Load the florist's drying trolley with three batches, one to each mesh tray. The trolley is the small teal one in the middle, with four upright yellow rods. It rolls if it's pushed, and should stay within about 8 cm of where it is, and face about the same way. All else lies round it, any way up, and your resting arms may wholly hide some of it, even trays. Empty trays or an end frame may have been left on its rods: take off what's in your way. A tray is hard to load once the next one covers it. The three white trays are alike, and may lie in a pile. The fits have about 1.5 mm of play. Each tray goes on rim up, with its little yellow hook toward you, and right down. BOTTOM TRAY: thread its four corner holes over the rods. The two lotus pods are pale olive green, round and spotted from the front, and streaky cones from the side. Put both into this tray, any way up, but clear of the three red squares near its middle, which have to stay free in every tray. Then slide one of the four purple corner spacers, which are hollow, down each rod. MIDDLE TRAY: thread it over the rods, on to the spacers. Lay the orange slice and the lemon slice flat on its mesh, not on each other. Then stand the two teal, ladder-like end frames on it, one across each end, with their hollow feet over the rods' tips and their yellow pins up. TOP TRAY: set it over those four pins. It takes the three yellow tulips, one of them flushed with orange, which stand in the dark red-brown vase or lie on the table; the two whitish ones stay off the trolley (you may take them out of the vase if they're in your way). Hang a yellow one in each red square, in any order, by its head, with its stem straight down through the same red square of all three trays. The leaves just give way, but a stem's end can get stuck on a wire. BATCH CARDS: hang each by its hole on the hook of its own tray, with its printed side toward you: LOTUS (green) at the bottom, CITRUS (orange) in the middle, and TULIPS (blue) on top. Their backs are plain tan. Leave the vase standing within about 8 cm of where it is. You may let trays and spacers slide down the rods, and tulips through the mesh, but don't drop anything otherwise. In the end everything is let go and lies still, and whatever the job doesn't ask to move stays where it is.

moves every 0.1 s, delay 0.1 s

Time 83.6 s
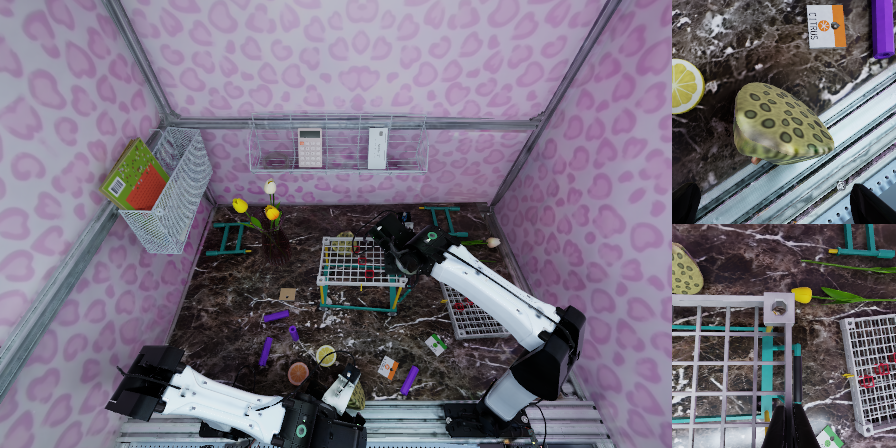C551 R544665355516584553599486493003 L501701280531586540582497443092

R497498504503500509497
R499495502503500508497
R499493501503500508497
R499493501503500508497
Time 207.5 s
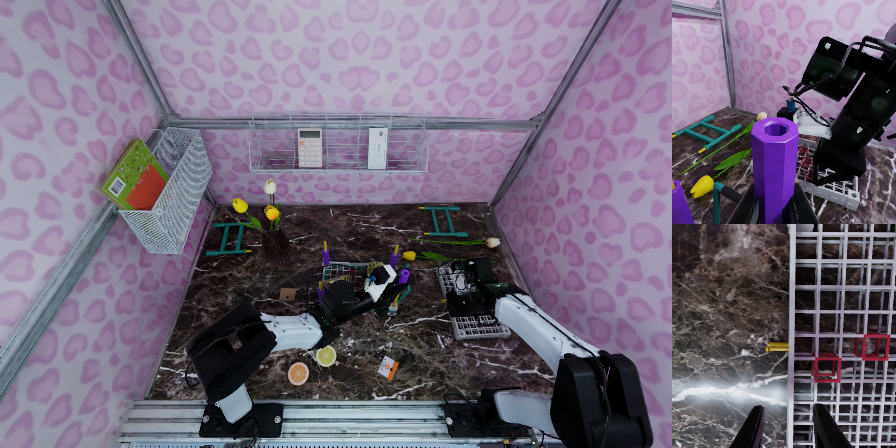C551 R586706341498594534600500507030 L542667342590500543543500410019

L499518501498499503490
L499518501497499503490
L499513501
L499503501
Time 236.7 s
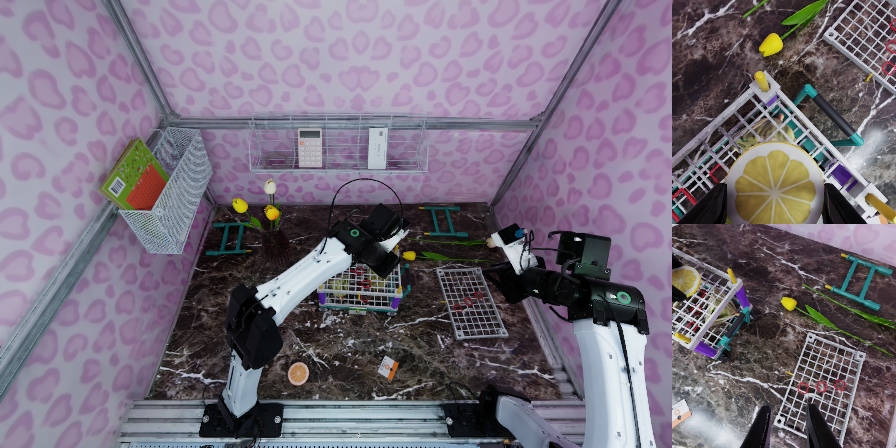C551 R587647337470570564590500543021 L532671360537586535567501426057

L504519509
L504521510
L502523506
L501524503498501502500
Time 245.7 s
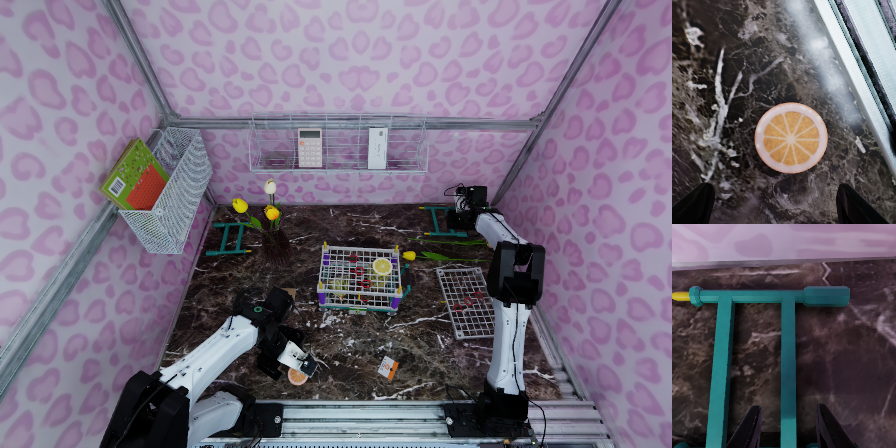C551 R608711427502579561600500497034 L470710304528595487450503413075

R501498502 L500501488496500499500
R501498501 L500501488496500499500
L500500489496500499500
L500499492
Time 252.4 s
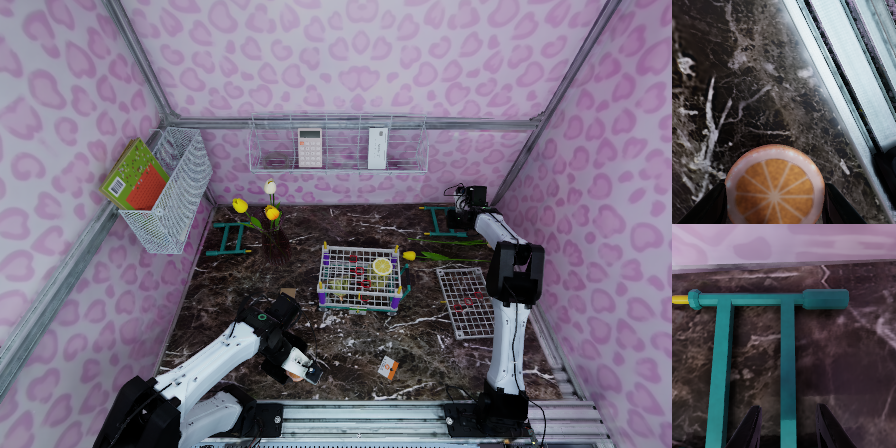C551 R608711428503579562600499496034 L474708301529595485451501413057

L525472528501489501500
L529470530502488501500
L531468531502488501500
L533469529502488500500
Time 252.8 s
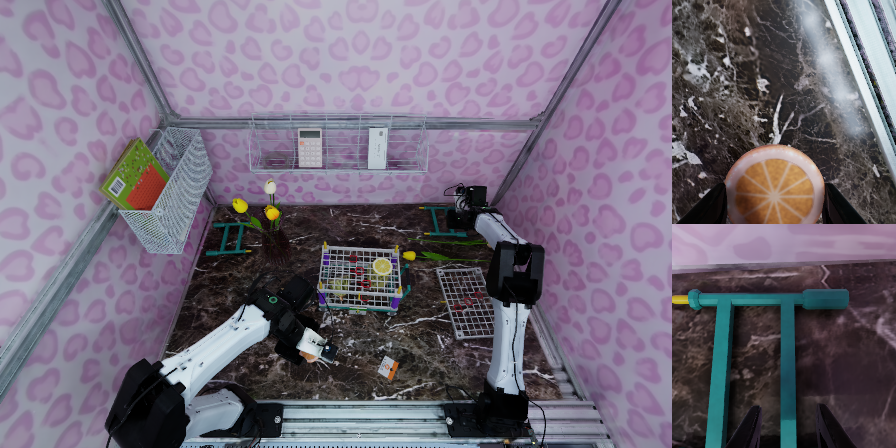C551 R608711428503579562600499496034 L484698310531595491458505409057

L534468528501488499500
L535469526501488499500
L537469525501488498500
L538469523501488498500
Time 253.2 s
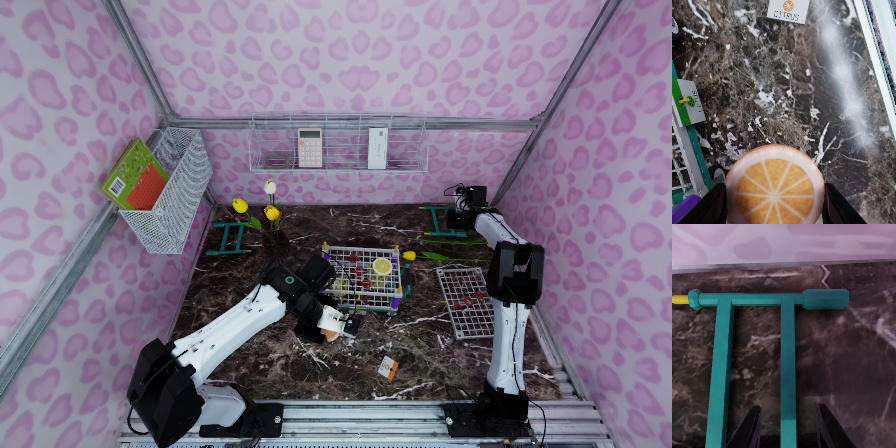C551 R608711428503579562600499496034 L497686319535594496466509406057

L539470521501488498500
L533473523500487498500
L527477525498486499500
L509487533496483502500
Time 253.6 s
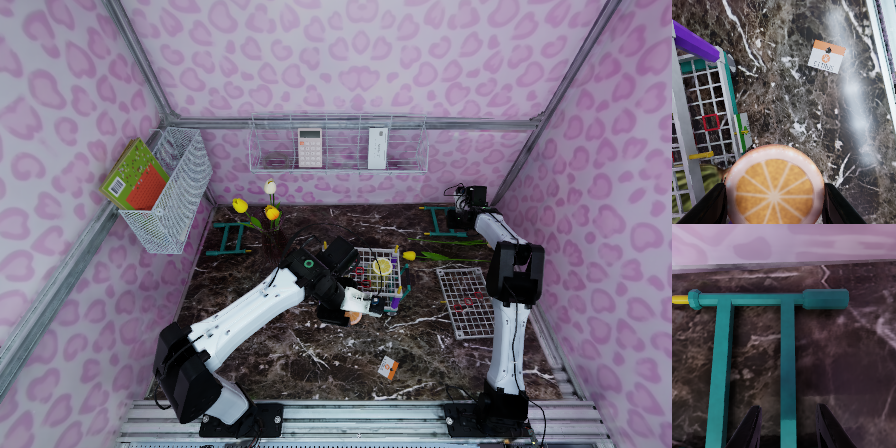C551 R608711428503579562600499496034 L510674326539592501476512404057

L496495540495481504500
L489502534495483504500
L483505536495483505500
L481505536495483504500
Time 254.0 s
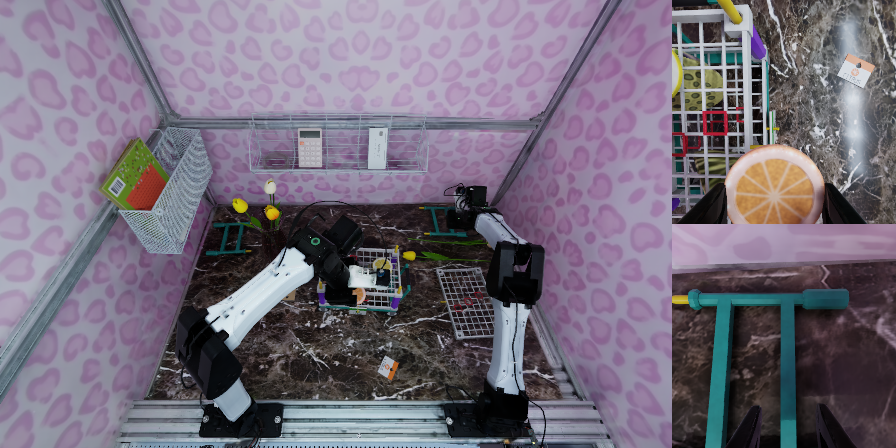C551 R608711428503579562600499496034 L511671336537593503492507401057

L482504537496484504500
L480507539497485503500
L482508536498487502500
L484508534499488502500
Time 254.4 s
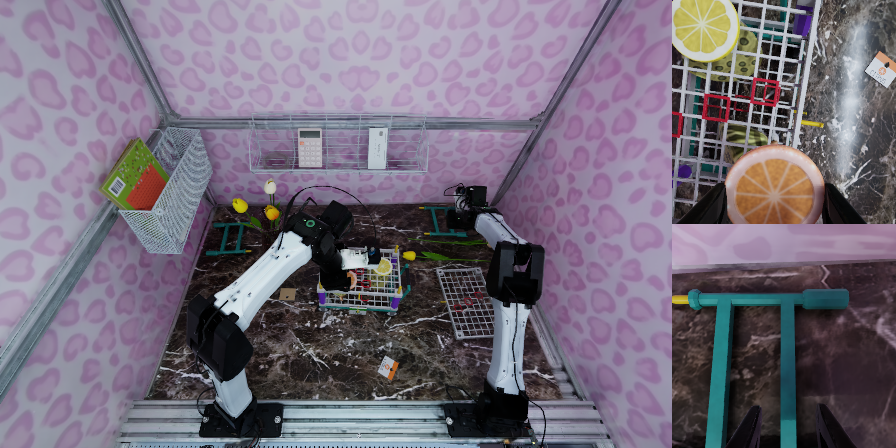C551 R608711428503579562600499496034 L505671347534594505508502400057

L489507526500491501500
L493510521501494501500
L494512518501495501500
L494514519502496500500
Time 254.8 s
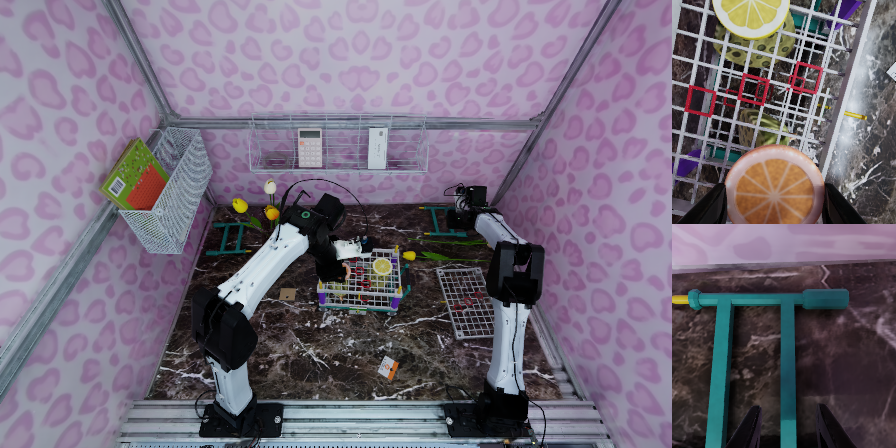C551 R608711428503579562600499496034 L502673353533594506516501401057

L495515519502496500500
L495516514501497501500
L496518509
L496520506
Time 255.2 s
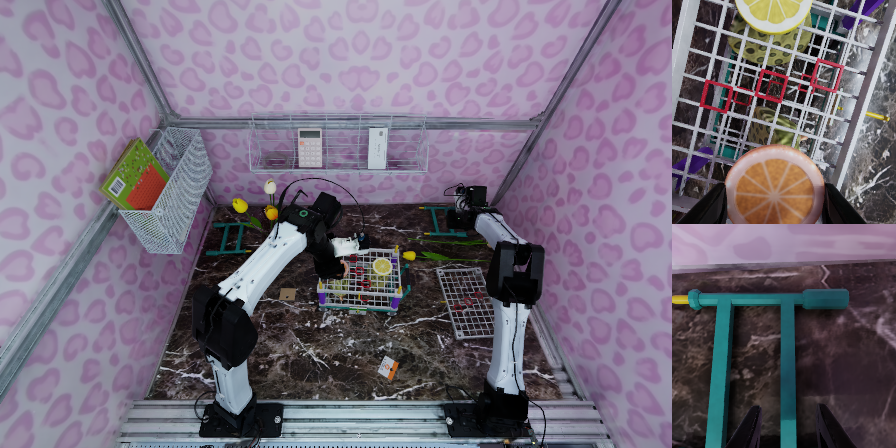C551 R608711428503579562600499496034 L501674356533594508519501402057

L496520505499498502500
L496516506
L496512507
L496511507
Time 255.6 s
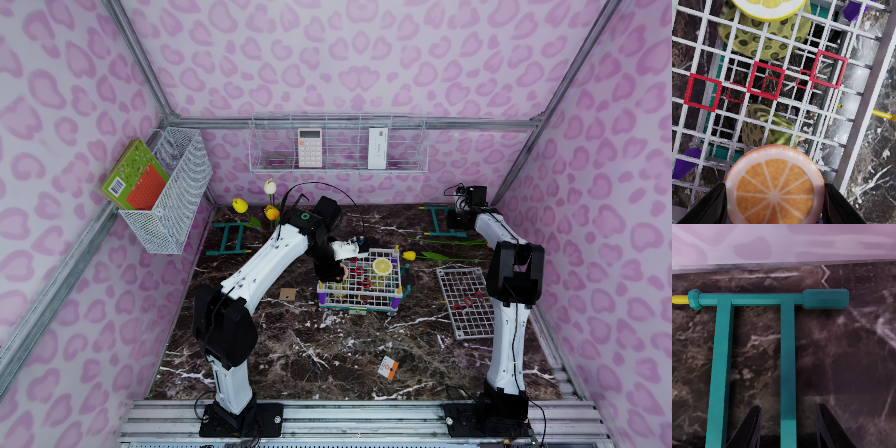C551 R608711428503579562600499496034 L500677355532594506519499402057

L496509507
L497508507
L497507507
L497508507
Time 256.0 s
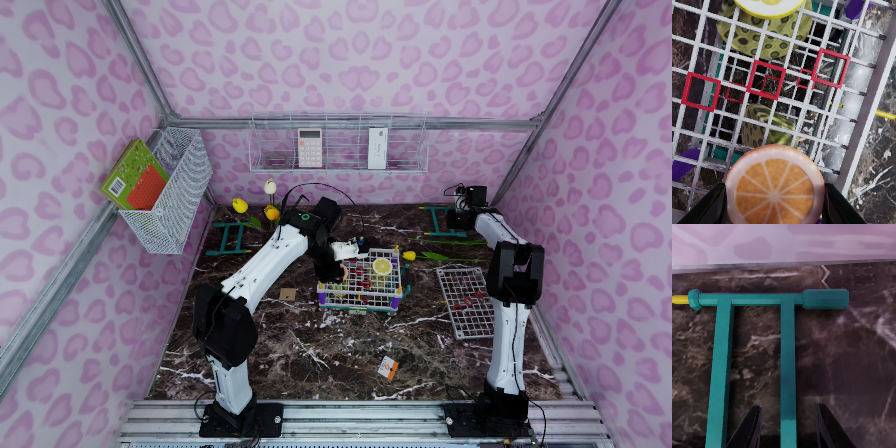C551 R608711428503579562600499496034 L500678355532594506519499402057

L497506506
L498505504
L499503502
L500503501
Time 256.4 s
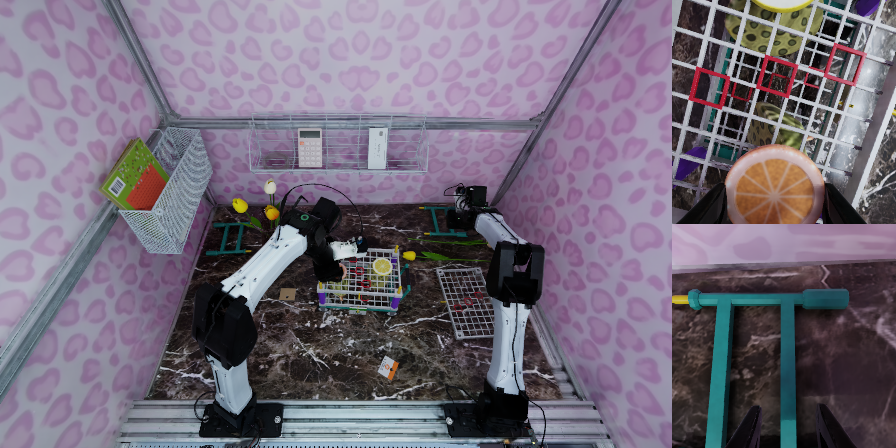C551 R608711428503579562600499496034 L499679357532594507520501402057

hold
hold
hold
hold
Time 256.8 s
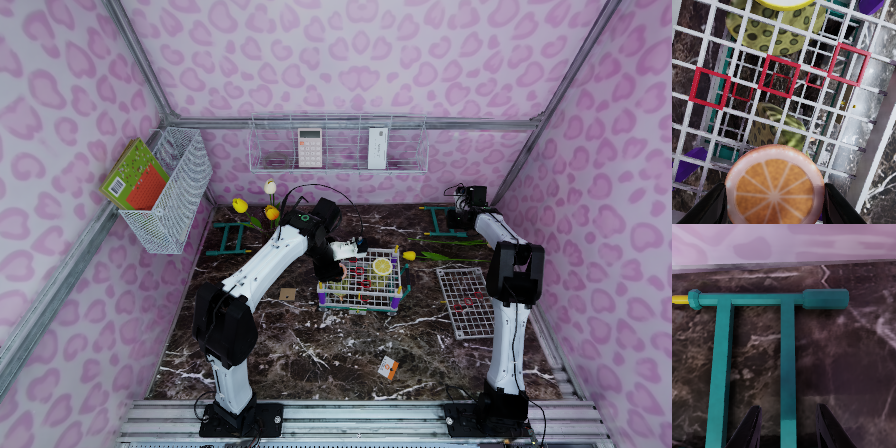C551 R608711428503579562600499496034 L499680357532595507520501402057

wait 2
L500501500
L501503500
L501505500
L501507500
L502507499499501501500
L502507499
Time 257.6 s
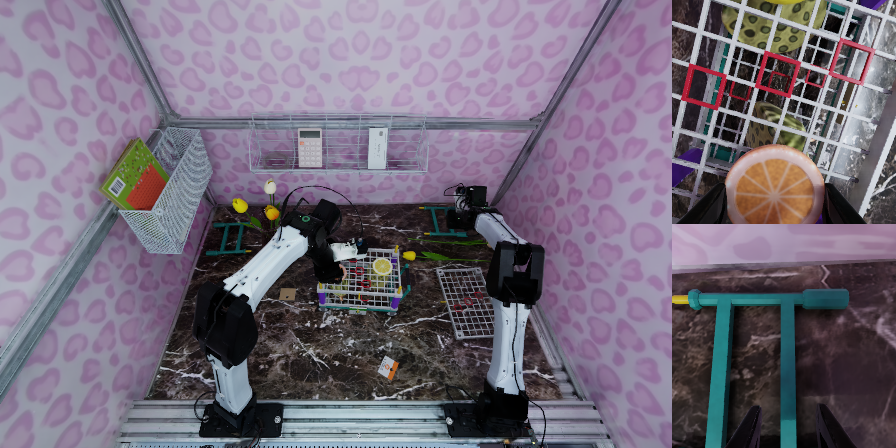C551 R608711428503579562600499496034 L499681357531595507520500402057

L502504499500501500514
L501502499500501500514
L501500500501501500510
L502499499
